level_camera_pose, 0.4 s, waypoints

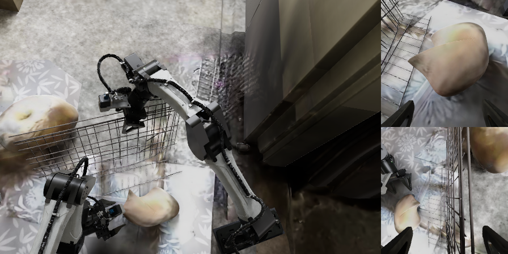R -79 948 401, -47 82 -33, -31 20 93, 88. L -83 1178 124, 70 62 36, 46 0 -89, 84. Camera 1273, 14 91 38, 99 -16 0
R480737350453582467469520593088 L479795281570562536546500411084

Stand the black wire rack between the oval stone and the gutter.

R478741350452582468471519594088 L479795281570562536546500411085
